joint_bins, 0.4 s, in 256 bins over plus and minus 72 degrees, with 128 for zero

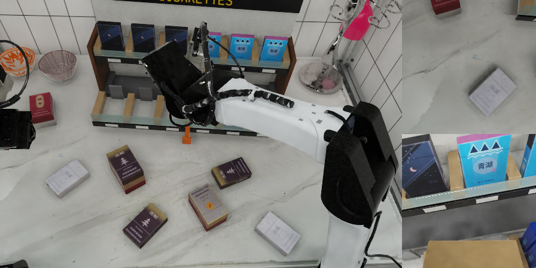R joints 48 107 91 -27 48 42, 422 -30 232, 87 -14 -47, -22 -97 -11, 49. L joints 8 63 64 -61 4 7, 270 327 219, 49 0 -87, 0 -100 0, 75. Camera -120 3 742, 59 -7 -80, -5 -100 5

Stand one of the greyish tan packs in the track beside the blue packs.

119 131 91 199 117 104 116 128 128 128 128 128 128 210
